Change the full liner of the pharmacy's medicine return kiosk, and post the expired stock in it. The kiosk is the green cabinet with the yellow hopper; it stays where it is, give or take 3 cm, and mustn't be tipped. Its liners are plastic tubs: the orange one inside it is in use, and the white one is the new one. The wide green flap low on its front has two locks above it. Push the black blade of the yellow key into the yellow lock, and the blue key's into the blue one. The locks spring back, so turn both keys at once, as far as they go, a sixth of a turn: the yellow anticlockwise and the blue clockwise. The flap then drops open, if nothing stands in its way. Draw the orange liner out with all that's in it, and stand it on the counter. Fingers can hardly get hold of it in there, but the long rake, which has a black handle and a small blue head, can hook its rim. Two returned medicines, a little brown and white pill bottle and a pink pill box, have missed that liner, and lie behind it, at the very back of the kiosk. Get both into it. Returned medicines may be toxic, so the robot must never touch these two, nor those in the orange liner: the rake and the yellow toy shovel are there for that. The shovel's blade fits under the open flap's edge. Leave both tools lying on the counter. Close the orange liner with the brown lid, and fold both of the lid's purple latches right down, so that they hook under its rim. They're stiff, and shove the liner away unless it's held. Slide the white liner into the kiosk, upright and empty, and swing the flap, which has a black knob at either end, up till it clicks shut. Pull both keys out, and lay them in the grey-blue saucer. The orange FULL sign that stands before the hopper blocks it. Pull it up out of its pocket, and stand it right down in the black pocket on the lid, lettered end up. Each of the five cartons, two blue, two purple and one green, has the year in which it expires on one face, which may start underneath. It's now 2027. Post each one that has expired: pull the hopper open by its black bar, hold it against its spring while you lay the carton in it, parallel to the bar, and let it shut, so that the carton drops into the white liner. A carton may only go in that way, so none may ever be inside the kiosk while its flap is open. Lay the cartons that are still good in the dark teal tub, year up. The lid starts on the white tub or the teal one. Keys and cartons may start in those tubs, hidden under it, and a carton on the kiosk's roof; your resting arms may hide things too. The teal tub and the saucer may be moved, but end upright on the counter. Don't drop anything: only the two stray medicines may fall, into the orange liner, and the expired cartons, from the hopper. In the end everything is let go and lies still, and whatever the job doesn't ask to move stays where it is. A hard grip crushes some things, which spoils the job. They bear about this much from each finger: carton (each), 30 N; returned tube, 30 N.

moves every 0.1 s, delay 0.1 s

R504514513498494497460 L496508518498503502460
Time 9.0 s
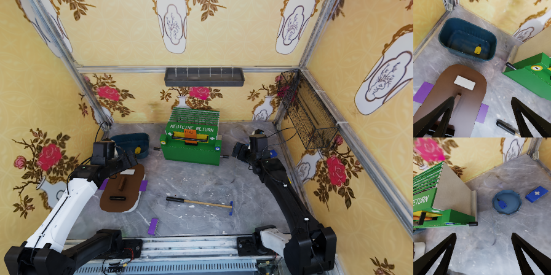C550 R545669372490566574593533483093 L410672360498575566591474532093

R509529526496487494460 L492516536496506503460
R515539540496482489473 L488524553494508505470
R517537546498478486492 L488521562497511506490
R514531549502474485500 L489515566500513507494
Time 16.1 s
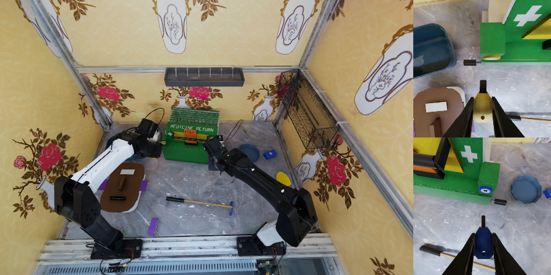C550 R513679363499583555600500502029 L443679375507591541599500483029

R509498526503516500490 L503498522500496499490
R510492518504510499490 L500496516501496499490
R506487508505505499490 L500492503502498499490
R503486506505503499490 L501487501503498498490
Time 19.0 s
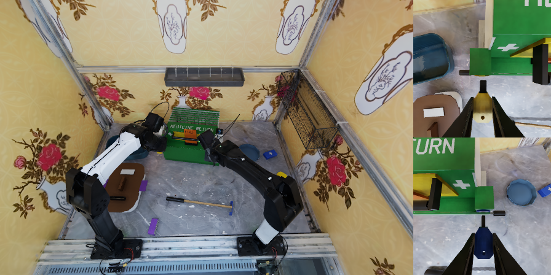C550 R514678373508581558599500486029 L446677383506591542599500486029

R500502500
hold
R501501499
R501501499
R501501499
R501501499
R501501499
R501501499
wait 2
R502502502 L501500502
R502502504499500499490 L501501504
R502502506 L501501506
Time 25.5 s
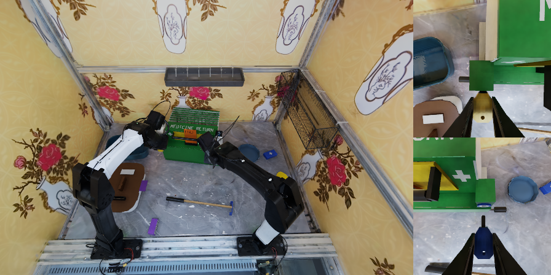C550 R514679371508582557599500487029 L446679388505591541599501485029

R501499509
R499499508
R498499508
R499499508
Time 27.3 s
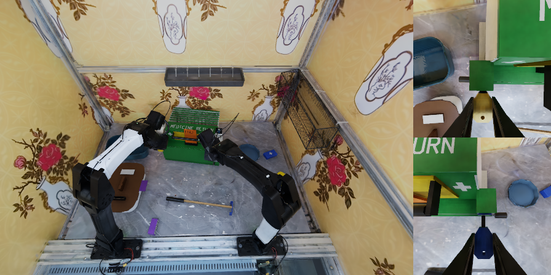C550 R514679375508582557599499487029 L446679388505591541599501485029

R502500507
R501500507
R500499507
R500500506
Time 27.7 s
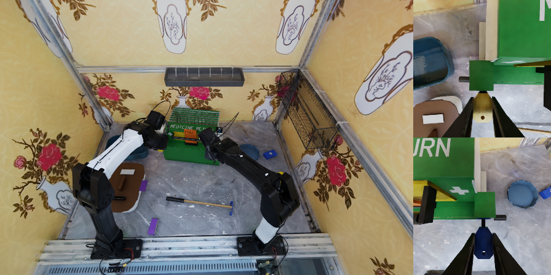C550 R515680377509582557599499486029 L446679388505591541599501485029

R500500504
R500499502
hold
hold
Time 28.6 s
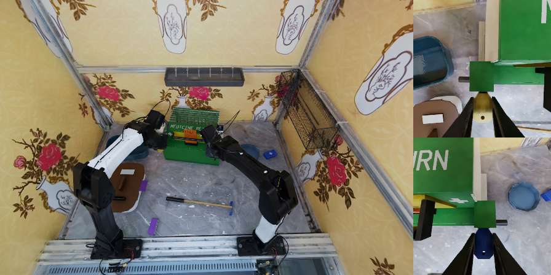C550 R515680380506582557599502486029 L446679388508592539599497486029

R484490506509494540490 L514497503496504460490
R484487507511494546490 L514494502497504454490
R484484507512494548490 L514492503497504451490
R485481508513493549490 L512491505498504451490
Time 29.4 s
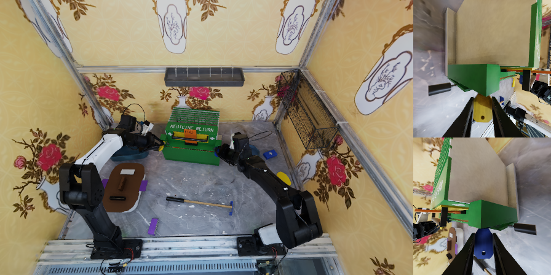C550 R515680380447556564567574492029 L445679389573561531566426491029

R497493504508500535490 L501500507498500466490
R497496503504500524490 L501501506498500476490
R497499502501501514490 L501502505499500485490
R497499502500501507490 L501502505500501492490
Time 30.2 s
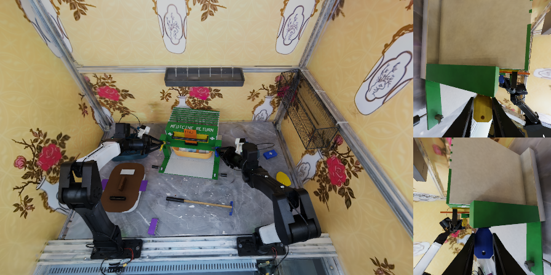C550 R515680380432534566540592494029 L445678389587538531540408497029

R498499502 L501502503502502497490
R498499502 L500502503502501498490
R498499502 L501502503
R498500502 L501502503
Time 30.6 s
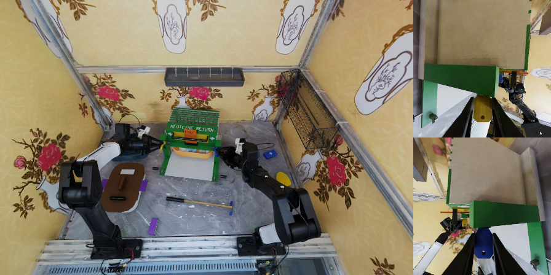C550 R515680380432534565539592494029 L445678389588536530538408497029

R498499502 L501502503
R497499502 L501502503
R497500502 L501502503
R498499502 L501502503
R498499502 L500502503
R504506496494504484490 L497503500501499518490
R509512490487507466490 L492505496501496537490
R515514491485508449490 L488502498505495554490
R519516491486507440490 L483499499510495564490
R520511492490504438490 L482500502512497568490
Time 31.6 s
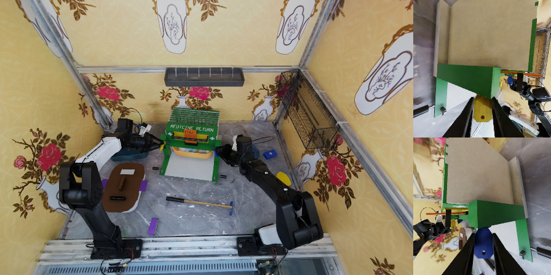C550 R515679380447556564564576486029 L445678389576557532561421496029

R520505493492502437490 L480502504512497567490
R515500495495500442490 L485498504512499561490
R510495498496499446490 L490493505512501556490
R505494500499498460490 L495493503509502542490
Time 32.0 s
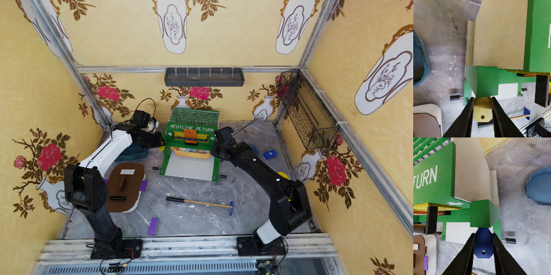C550 R515680380486580558595528484029 L446679389532587538595469491029

R500492501500498472490 L499494501506504530490
R500492501502498485490 L499493501505503518490
R500492501503499492490 L499493501504503511490
R501492492504500497490 L498491494504502507490
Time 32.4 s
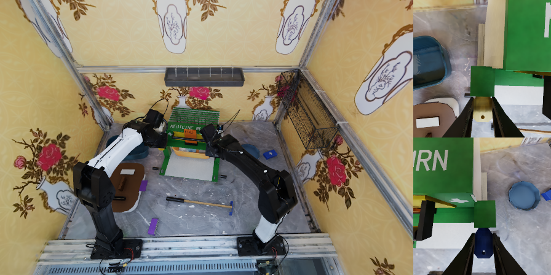C550 R515679380508583556599500486029 L446679389509591541599496488029

R502492483504501498490 L497489486505502505490
R501492477504501499490 L496490479505502505490
R500492472503501500490 L494490473504502504490
R498497466502502501490 L492495461500501504490
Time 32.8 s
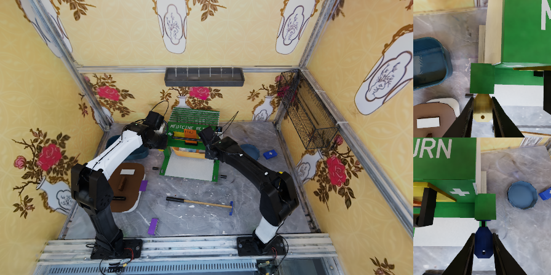C550 R515680377509582556599498488029 L446679389508590543599497488029

R496502460501502502490 L489501452498501504490
R501504468500503501490 L490501460497501504490
R505503481500504500490 L490500473497500504490
R508500491501505499490 L491500486498499505490
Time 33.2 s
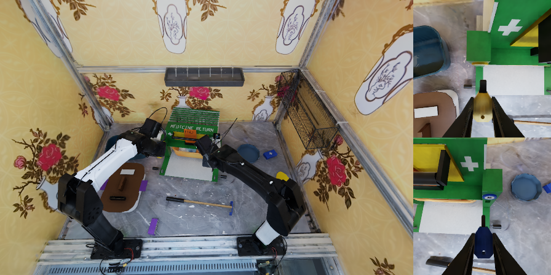C550 R511680367505582557600500490029 L446679378511589544599495486029

R509500493501504498490 L490502486497499506490
R509500493501503498490 L490503486497499506490
R509500493500503498490 L490503485497500506490
R508500494 L490502486497500506490
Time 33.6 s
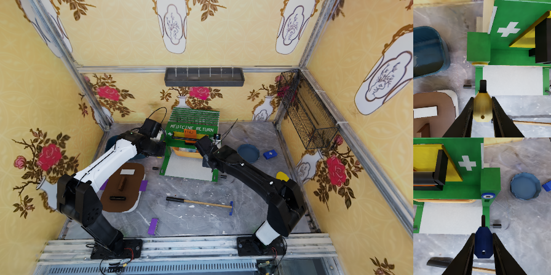C550 R512680366507582557599500488029 L446679378511589544599495486029

R505499496 L491499489498500505490
R503500497 L493499494499500504490
R501501498 L496501496499500503490
L498502498
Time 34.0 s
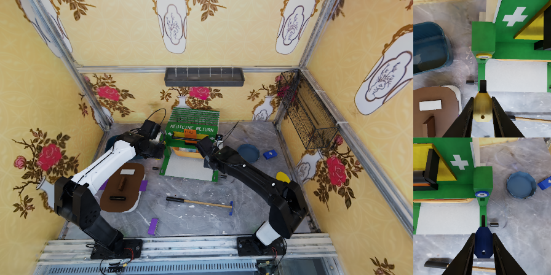C550 R514680365509582557599499486029 L444679375507590543599498487029

hold
hold
hold
hold
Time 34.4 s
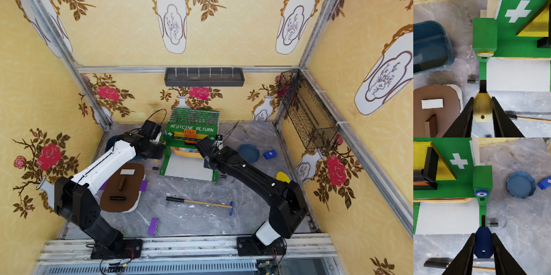C550 R514680365509582557599499486029 L443679375506591542599499487029

hold
R512505514502499502490 L518507493500502500490
R524511528503499504490 L535514486500504500490
R538518538503498504490 L553525479499506500490
R542519543504497504490 L560532479498506499490
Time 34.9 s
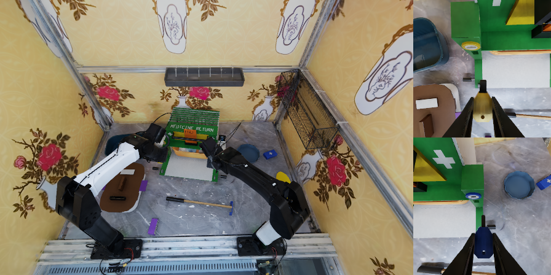C550 R520683368510582556599499483029 L450682370507591540598501481029

R539524542503494503490 L560533481499504499490
R537529542501492502490 L559534483500503499490
R537530543501491501490 L562528484501502498490
R538533543500491501490 L565520487503502496490
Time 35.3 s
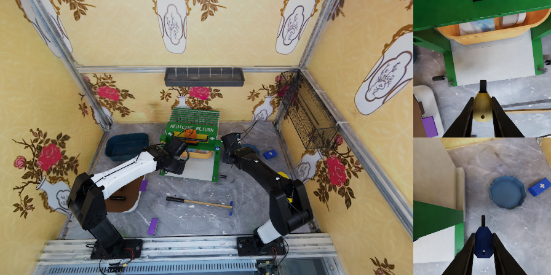C550 R538692379512582556598500480029 L470691361511592537595501469029

R538528545502491501490 L566520487503502496490
R538520549504491502490 L567518487503502496490
R539520550505491502490 L567519486503502496490
R540520551505491502490 L566521484503502496490
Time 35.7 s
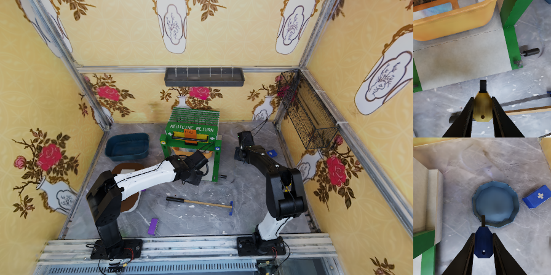C550 R554702390512584553598498481029 L490699352514592536592501461029

R539518550506491502490 L565523483502502497490
R538517547506491502490 L565524482502503497490
R522509536506492502490 L561524483501503498490
R507502525506492502490 L555525482500502500490
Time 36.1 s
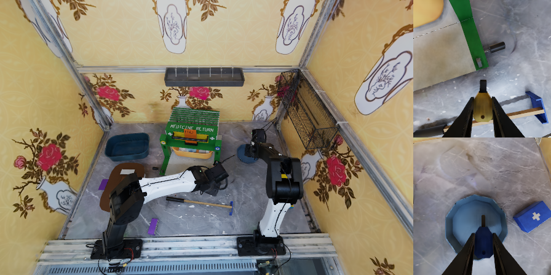C550 R569710400511584554598499482029 L511706344518592536589501454029

R496512513504493502490 L535518490
R493526507502494502490 L516512497
R494532504500495502490 L499520502500497502490
R495535502499496502490 L496531506500496501490
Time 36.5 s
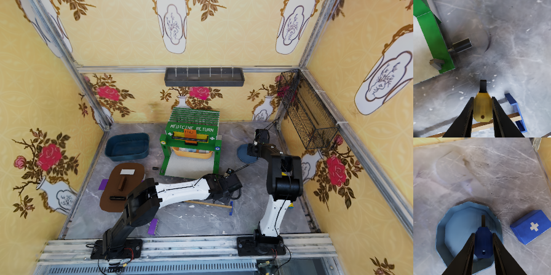C550 R572713403510582556599499484029 L522711338520592535586500449029

R494522505501496501490 L496536506500496501490
R492510508503496500490 L497536506500497501490
R492505508503496501490 L502523507501497499490
R493505507503497501490 L504513508502497497490
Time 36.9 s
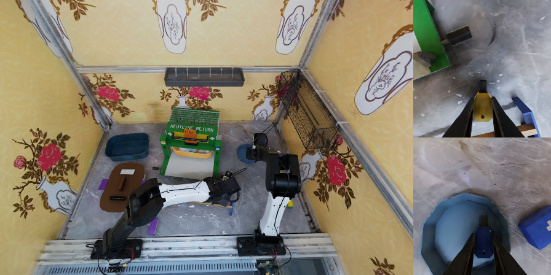C550 R571719402509583555599499485029 L521717338519592534586501450029

R496506505502497501490 L504509508501497497490
R497507505 L502509507501497498490
R497505505501497501514 L501508506501497499490
R497505505501498501512 L499508506500497500490
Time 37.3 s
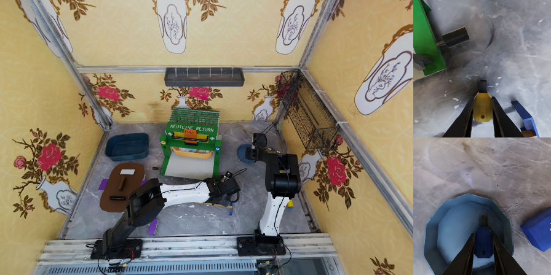C550 R570719402509582556599499486029 L522718338522591536586499450029

R497506504500498501510 L499508506500497500490
R497506503 L498508506500497500490
R498504502 L499508505500497501490
R498500502 L498508505
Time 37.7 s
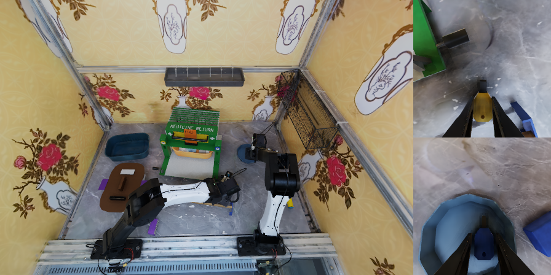C550 R570720403509582556599499487040 L523718339522591536587498451029

R499499502 L498507503500498501514
R500499501 L500502502500499500512
R500499501 L501498501500500500511
hold
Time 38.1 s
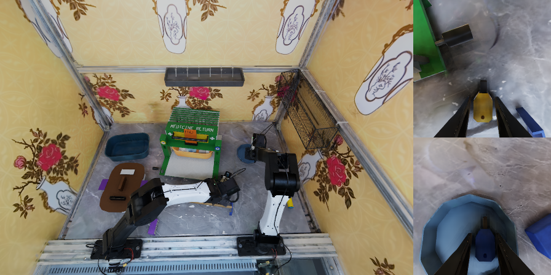C550 R570720403508582556599499487040 L522720340520591536588499452040

hold
hold
hold
hold
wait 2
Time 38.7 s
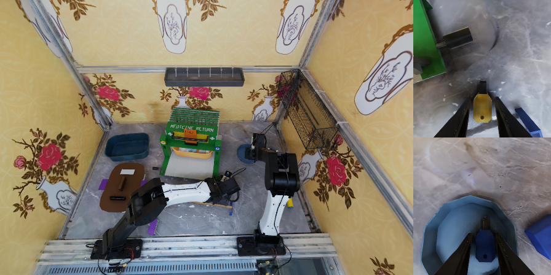C550 R570720403508582557599499487040 L522720340521591536588499453040

hold
hold
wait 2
R499480487 L495477491
R497461474 L489453483500500499500
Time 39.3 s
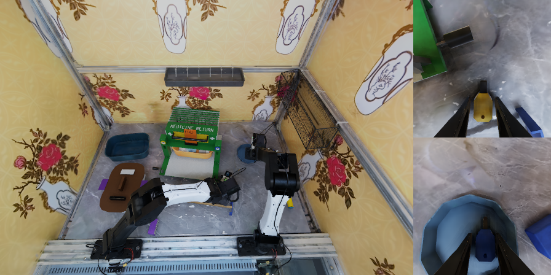C550 R570720403508583556599499487040 L522720340520591536588500453040

R488450459500502500500 L479439482502509493500
R479446451501504500500 L473427484504518485500
R468467445499507500500 L459445486504531482510
R465491440495511500500 L454469490504541482510
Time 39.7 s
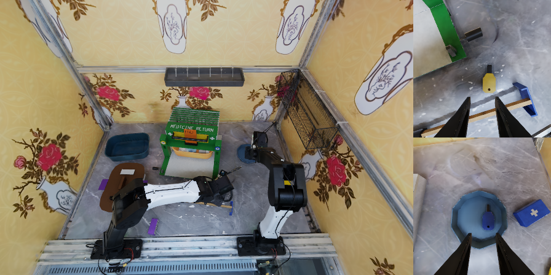C550 R564705394507581559599500488040 L513707335526590535584497445042

R466508436491515501500 L447490493505547485506
R468510435491517501500 L447495489506551486500
R471505437493519501500 L450490486507554483500
R472502437494520501500 L452485486509555481500
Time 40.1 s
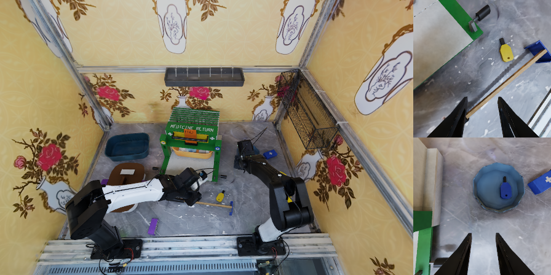C550 R548705375509585552599500483040 L488707334543588521559490420050

R474501438495521500500 L450486485509554482500
R476503438494522500500 L447491481508553484500
R475503441494522499500 L450498482509551488500
R474501445495523499500 L454504485510549491500
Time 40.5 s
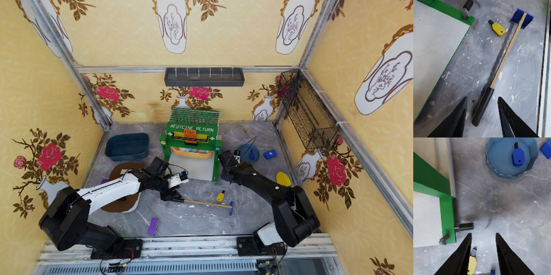C550 R533705358512589545597500474040 L468705336557582505521491403050

R475502450496522500500 L475503484508538492500
R476504455497523501500 L494497486506527492500
R493505469499519500500 L506490486505517491500
R506503484500515498500 L509489489503510491500
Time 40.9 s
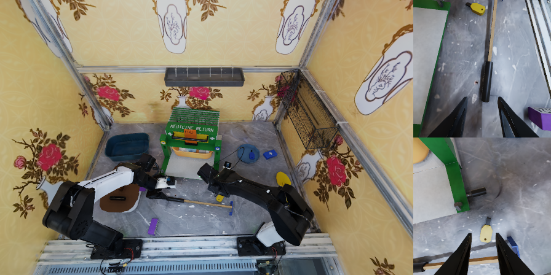C550 R519706342514592538593501463040 L456708335558581492491497400050

R513499496502512498500 L509490491501506492500
R514498499502508497500 L508490492500505493500
R513498500502506496500 L508491492500504493500
R512498501502505496500 L506492493499503494500
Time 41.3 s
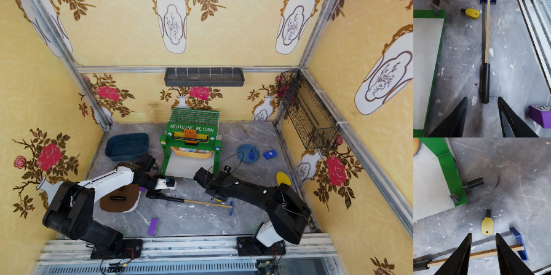C550 R518707339515592536589502455040 L457708334560580491486499401050

R511498501502503496500 L505493494499501496500
R507498501501502498500 L503495495
R504499500 L501498497
R502499500 L500501497
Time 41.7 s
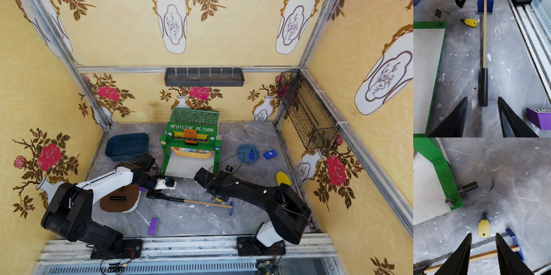C550 R521707339519591537588500452040 L459705334563577490483500401050

L499503498
L499503498
L499503499
L499502499
L499502500
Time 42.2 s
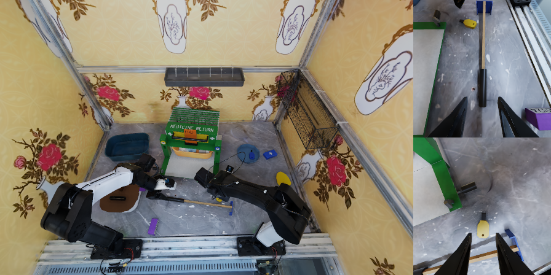C550 R521707339520591537588500452040 L459705333563577489483500401050

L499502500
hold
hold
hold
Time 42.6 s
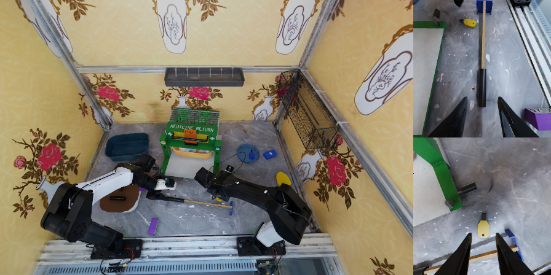C550 R521706339520591537588501452040 L459705333563577489484499401050

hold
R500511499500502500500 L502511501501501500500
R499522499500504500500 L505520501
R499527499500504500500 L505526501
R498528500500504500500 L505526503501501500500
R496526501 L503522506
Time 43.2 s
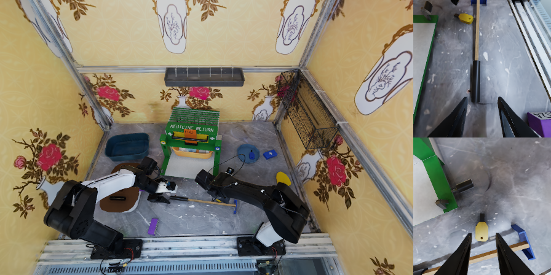C550 R522711339521591536587500450040 L459711331563577487483497402050

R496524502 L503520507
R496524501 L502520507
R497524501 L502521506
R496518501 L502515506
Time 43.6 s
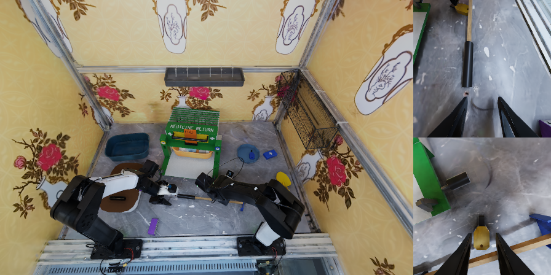C550 R522717339521591536586500449040 L460717331563577487482498402050

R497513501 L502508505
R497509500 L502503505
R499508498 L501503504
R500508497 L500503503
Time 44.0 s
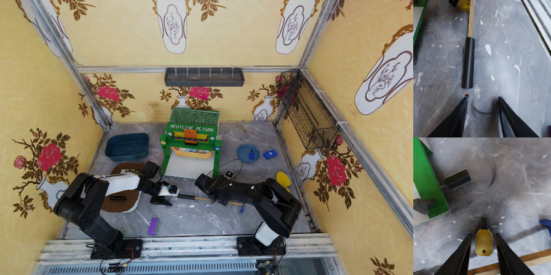C550 R521719340520591537586502449040 L460719332563577488482499402050

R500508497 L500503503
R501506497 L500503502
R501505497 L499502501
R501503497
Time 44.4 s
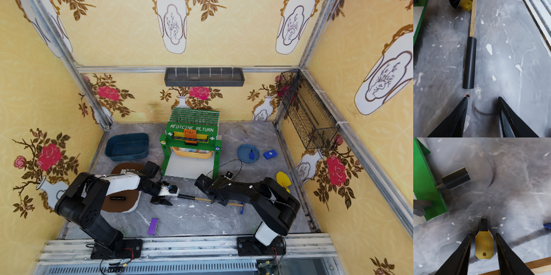C550 R521721340521590537585502448040 L460720332563576488482500402050

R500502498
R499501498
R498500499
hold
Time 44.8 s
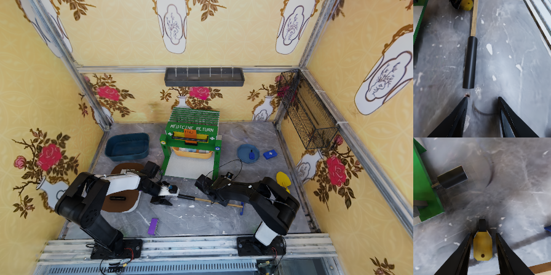C550 R522721340522591536585501447040 L460720332563577488482500402050

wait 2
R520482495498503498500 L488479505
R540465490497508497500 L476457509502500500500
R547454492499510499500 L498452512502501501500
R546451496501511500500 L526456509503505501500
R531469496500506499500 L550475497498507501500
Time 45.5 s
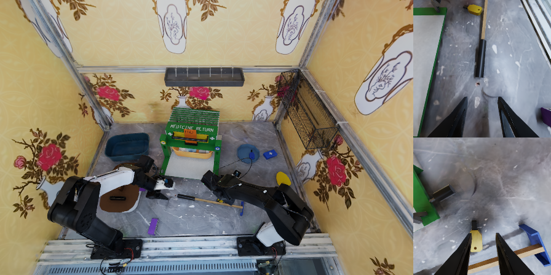C550 R530712338523591534580502440040 L458710337563577492483503401050

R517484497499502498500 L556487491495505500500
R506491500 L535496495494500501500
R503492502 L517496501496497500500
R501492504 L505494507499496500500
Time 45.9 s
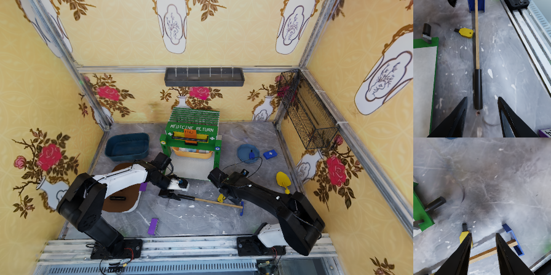C550 R536708336526591531578499437040 L472707333561577483474499404050

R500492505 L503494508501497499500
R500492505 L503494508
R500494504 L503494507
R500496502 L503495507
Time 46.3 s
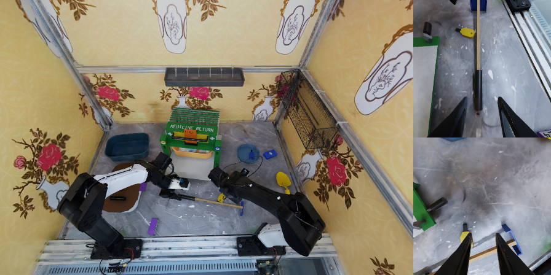C550 R536707337526591532578500437040 L473707334561577483476498403050

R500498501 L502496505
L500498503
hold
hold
